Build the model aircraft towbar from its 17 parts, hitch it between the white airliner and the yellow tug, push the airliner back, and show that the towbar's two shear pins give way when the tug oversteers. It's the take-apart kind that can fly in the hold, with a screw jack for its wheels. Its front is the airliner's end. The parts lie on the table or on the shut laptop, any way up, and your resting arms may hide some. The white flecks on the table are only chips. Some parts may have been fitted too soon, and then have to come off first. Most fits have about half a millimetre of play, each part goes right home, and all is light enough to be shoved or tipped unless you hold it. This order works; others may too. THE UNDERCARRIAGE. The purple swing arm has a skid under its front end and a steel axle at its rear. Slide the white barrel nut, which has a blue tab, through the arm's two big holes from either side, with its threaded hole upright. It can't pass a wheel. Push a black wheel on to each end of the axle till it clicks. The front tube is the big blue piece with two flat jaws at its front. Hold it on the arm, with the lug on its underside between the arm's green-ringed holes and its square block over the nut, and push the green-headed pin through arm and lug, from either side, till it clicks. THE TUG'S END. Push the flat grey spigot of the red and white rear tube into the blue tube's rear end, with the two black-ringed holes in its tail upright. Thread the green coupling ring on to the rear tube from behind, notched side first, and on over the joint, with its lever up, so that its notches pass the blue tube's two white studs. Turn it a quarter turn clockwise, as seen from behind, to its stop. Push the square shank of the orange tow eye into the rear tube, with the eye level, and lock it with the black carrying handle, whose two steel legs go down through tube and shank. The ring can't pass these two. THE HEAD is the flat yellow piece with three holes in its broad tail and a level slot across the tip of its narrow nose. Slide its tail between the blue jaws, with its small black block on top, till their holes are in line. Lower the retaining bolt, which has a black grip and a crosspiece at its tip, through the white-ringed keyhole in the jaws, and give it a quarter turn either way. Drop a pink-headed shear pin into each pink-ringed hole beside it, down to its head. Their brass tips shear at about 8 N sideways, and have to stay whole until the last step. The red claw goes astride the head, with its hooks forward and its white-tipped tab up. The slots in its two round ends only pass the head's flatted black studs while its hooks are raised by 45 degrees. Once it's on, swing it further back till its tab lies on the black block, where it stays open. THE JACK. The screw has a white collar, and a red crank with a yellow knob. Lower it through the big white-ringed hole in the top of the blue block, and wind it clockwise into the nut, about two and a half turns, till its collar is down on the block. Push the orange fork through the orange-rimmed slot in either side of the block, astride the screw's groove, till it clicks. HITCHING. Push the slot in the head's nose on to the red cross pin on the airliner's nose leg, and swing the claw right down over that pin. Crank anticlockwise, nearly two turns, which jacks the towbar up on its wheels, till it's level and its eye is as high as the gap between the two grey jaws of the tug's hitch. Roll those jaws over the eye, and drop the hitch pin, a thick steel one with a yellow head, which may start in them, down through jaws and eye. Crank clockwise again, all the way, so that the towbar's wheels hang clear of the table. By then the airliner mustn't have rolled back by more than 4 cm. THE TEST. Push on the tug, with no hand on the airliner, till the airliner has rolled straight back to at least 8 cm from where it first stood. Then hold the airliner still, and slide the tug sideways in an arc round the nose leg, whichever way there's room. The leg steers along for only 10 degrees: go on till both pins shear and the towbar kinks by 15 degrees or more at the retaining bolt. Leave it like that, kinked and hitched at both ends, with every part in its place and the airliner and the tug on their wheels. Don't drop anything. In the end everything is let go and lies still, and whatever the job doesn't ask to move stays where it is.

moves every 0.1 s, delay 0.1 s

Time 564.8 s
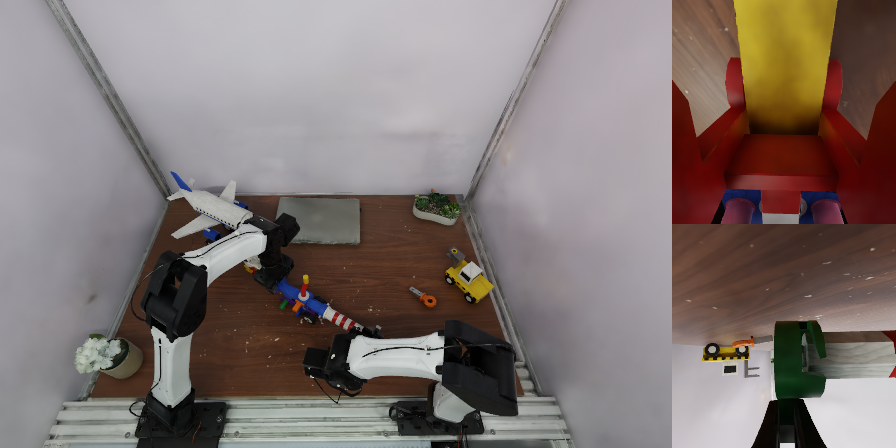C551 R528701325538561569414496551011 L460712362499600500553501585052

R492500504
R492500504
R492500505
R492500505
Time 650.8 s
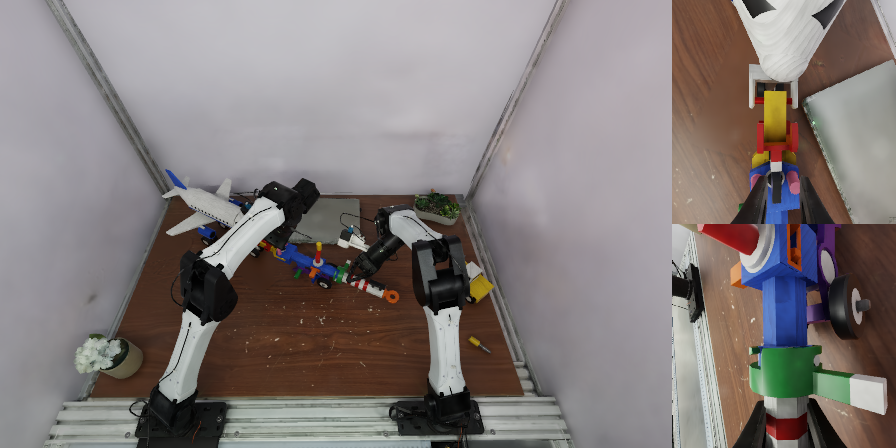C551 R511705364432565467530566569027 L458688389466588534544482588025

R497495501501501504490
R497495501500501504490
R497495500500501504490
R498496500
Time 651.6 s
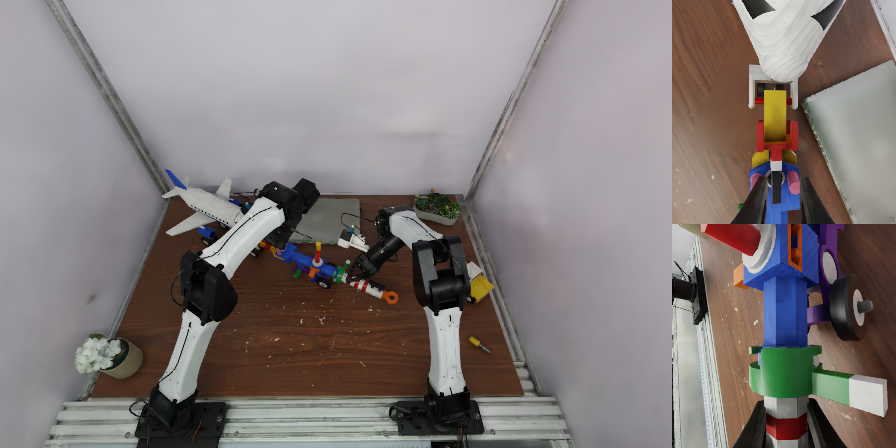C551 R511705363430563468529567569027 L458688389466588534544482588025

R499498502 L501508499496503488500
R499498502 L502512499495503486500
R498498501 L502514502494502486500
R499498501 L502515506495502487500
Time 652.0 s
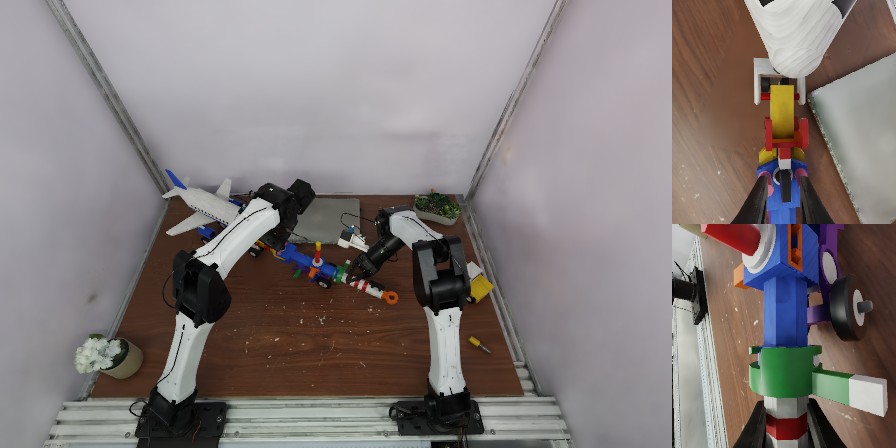C551 R511705363430563468529567569027 L457689388473591532544482588025

R499498501 L501519506495502489500
R499498502 L499518505497502493500
R499498501 L497512506499501496500
R499498501 L496506507501500497500
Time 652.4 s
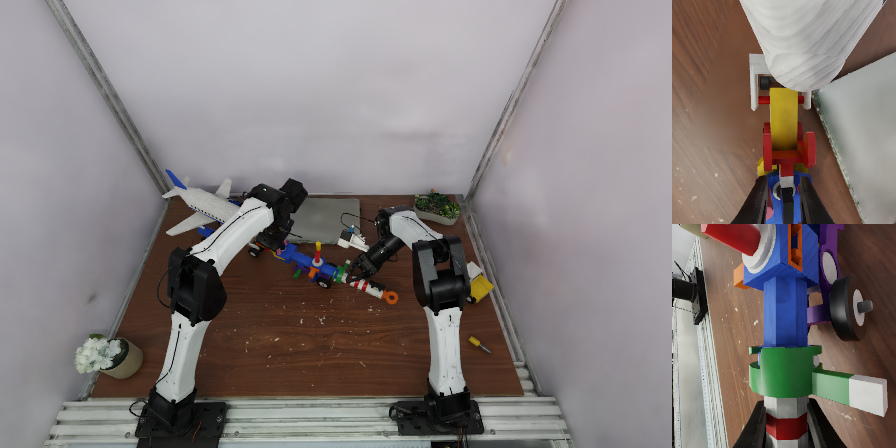C551 R511705363430563468529567569027 L455694389477593528544484588025

R499498501 L494503507502500498500
R499498501 L490503507502499500500
R499498501 L488502508503499502500
R499498501 L486502510504498504500
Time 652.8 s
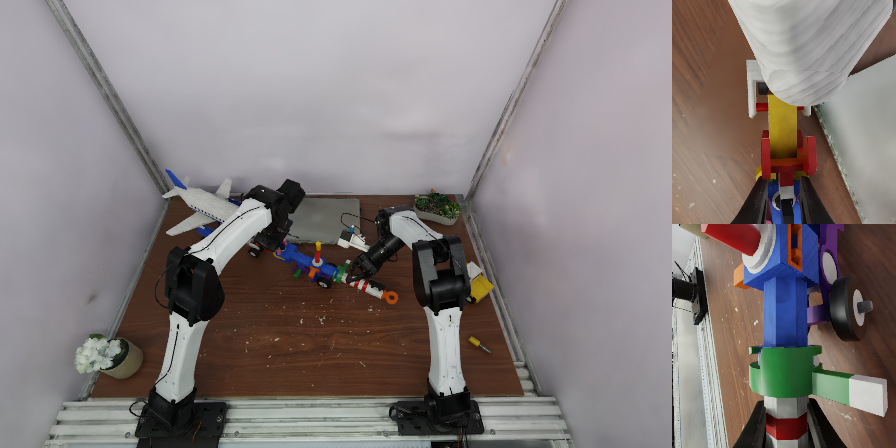C551 R511705363430563468529567569027 L454695390477593529545483588025

R499498501 L484502510504498505500
R499498501 L484502510504498505500
R499498501 L484502510504498505500
R499498501 L487501508503498504500
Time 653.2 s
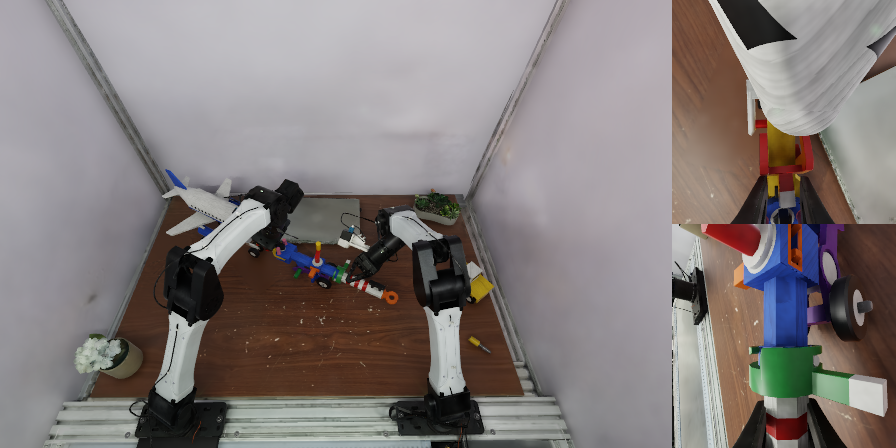C551 R511705363430563468529567569027 L451695392473591532545483588025

R499498501 L490500506502499502500
R499498501 L492500504
R499498501 L493501503
R499498501 L497497501
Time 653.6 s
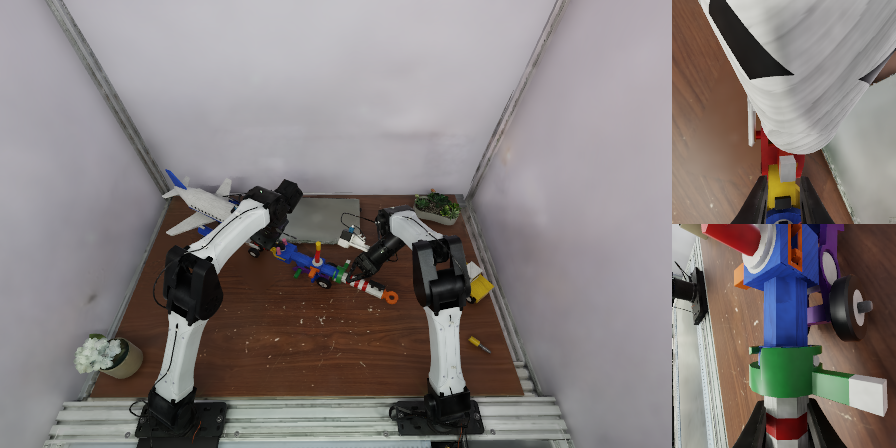C551 R511705363430563468529567569027 L449695392470590533545483588025

R499499501 L501494498500499500500
L506489496
R499499501 L511484493501498499500
L513488492
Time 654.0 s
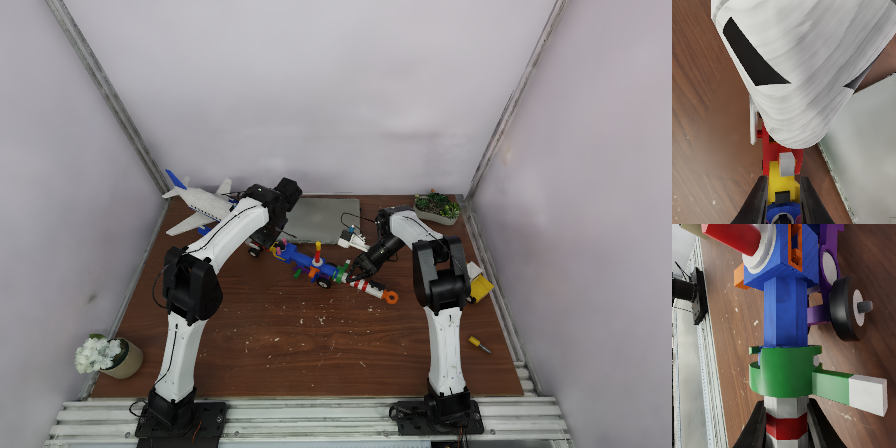C551 R511705363430563468529567569027 L450692392470589534545482587025

L512496491
L508500492
L505503495499497500500
L503506496
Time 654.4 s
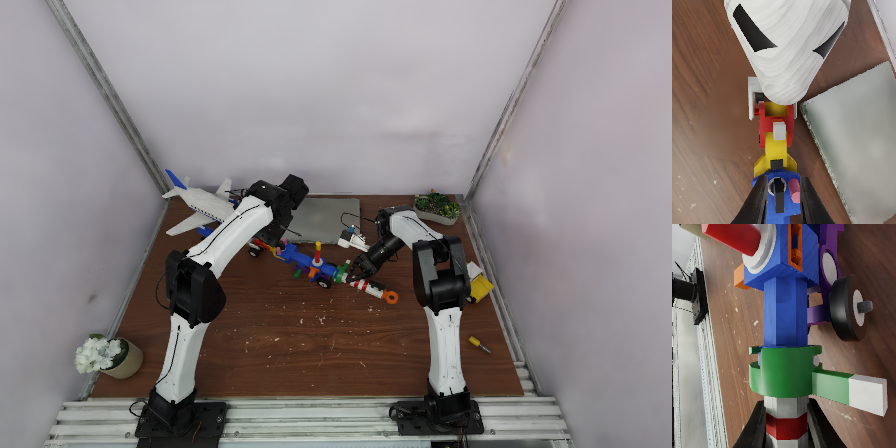C551 R511705363429563468529567569027 L454687390471589535545480587025

L504506498
L506505498
L508504499
L506508499
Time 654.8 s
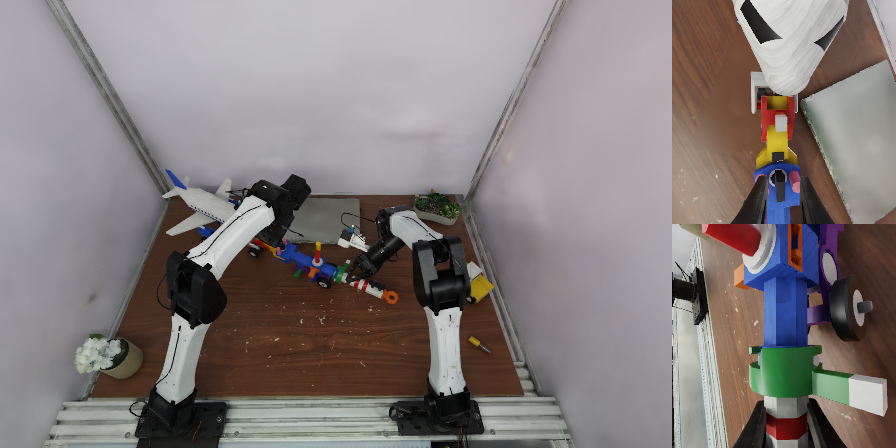C551 R511705363429563468529567569027 L456684389472589536545479587025

L503513500
L500518500497498502500
L500518501497498501500
L500518501497498501500
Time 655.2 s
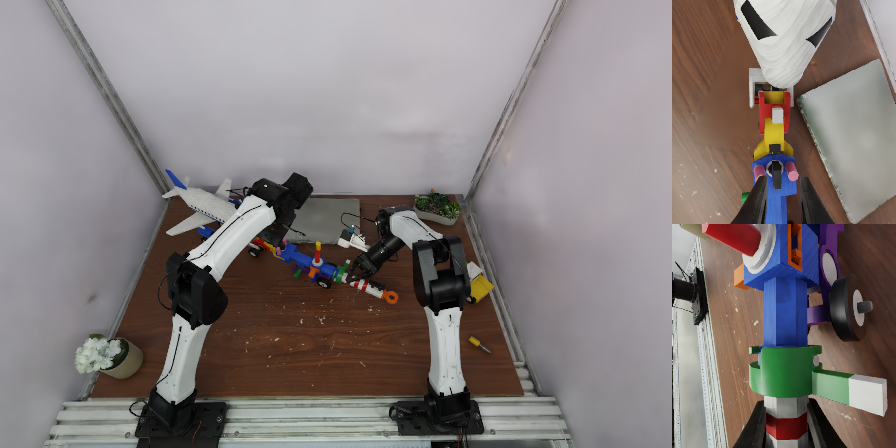C551 R511705363429563468529567569027 L457683388472589537545478587025

L500518501497498501500
L500517502498499501500
L501514502
L501508502
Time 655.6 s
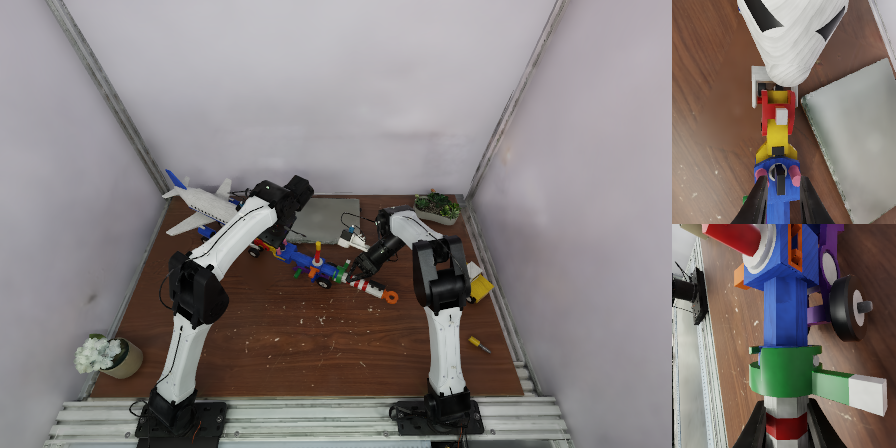C551 R511705363429563468529567569027 L456686388471589535544480588025

L501501502
hold
hold
hold
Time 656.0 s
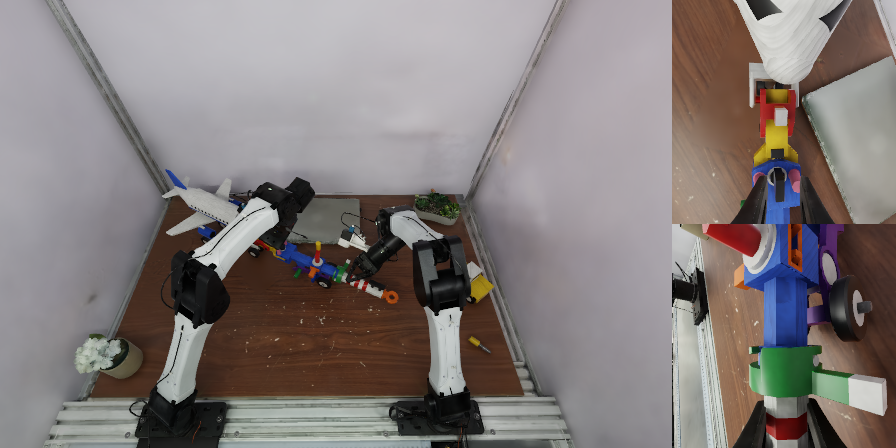C551 R511705363429563468528567569027 L457688389471589535544480588025

hold
L498501501499500501475
L496503502499499501475
L495504503498499501492
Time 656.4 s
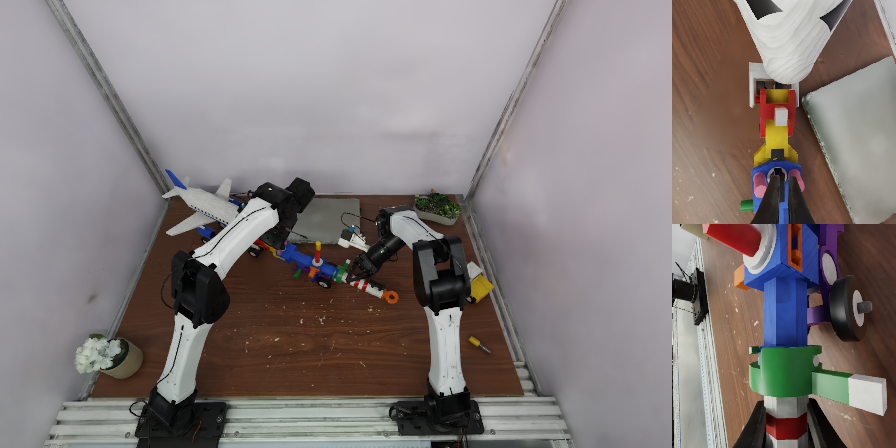C551 R511705364429563468528567569027 L457688389471589535544480588004

L495505504
L493506504
L492506505
L492507505
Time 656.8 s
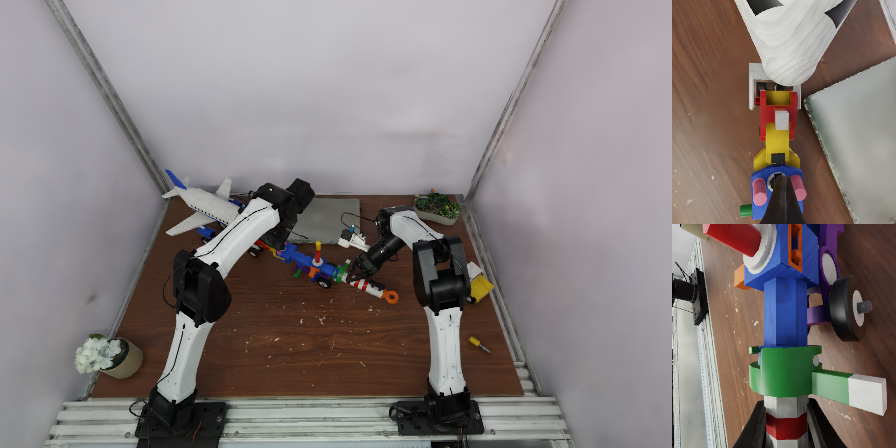C551 R511705364429563468528567569027 L456690389470589534543481588000

L493508505
L495506504
L495504505499501500500
L495503505
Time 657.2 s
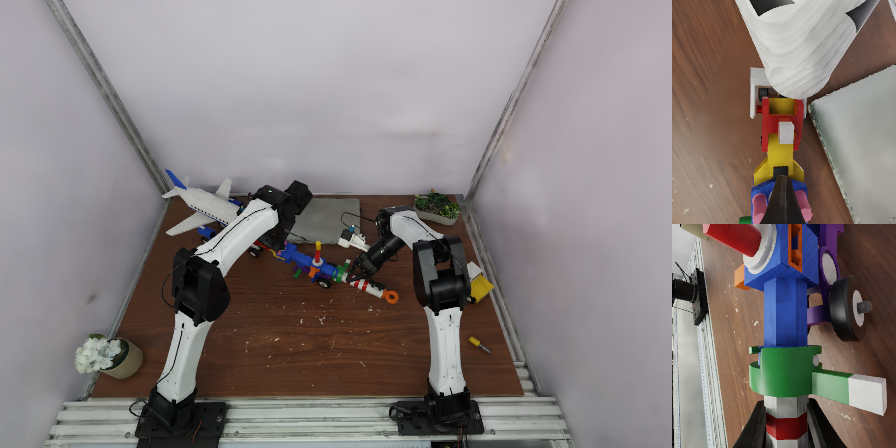C551 R511705364429563468528567569027 L455693390469589533542482589000

L494505505
L493507505
L495507503
L495505504
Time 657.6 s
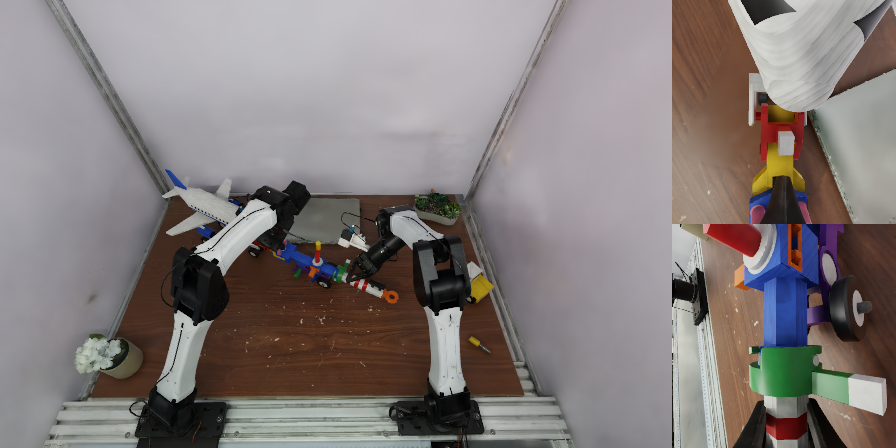C551 R511705364429563468528567569027 L453694391469589532542483589000

L495503504
L494503503
L493501504
L494497504
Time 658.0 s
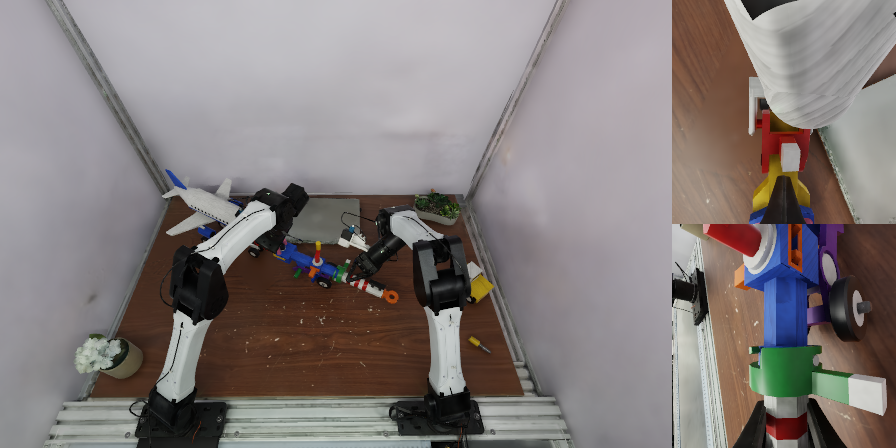C551 R511704364429563468528567569027 L452697391468589531542484589000

L494494505
L493494504
L494494503
L494494503
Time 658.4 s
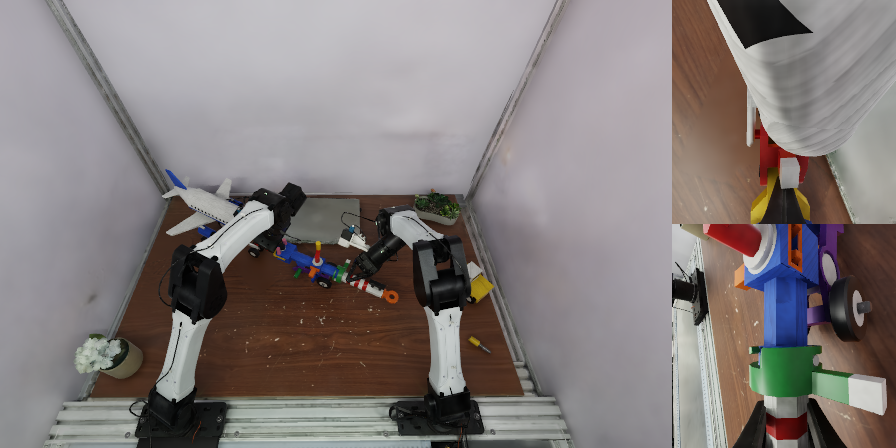C551 R511704364429563468528567569027 L450698392468589531542484589000

L494493503
L493492503
L493492503
L492491503
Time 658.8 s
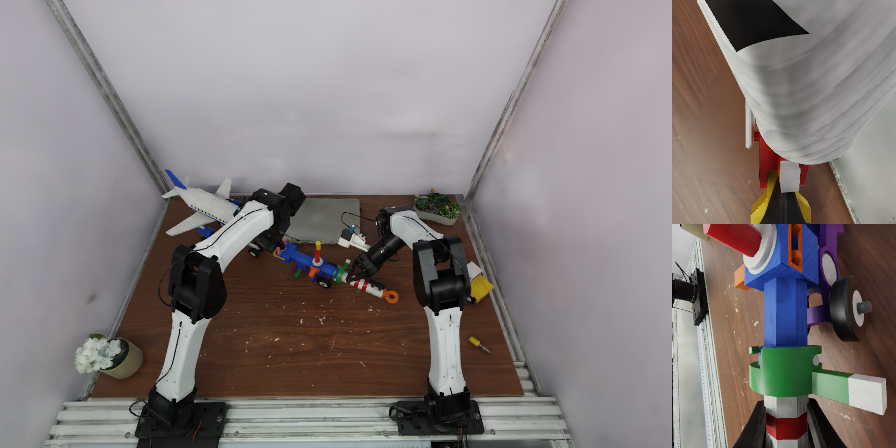C551 R511704364429563468528567569027 L450698393468590531543484589000

L492491503
L492491503
L492491503
L492490503
